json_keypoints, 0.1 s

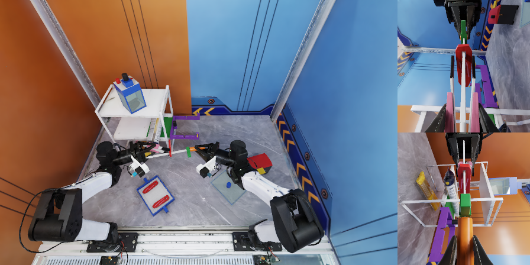R 315 -56 247, 41 91 -6, 8 3 100, 18. L 323 135 244, 34 -94 1, -3 -2 -100, 34. Camera -125 -63 879, 64 0 -76, -1 -100 -1
{"right": {"points": [266.1, -165.6, 253.4, 313.8, -56.8, 228.0, 316.7, -55.8, 265.6]}, "left": {"points": [281.2, 247.7, 243.7, 321.7, 134.6, 217.6, 323.4, 135.6, 271.2]}}

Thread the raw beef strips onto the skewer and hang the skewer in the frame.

{"right": {"points": [266.3, -165.7, 253.6, 314.8, -56.7, 237.3, 316.4, -56.2, 257.2]}, "left": {"points": [281.2, 247.7, 243.7, 321.7, 134.6, 219.6, 323.3, 135.5, 269.2]}}
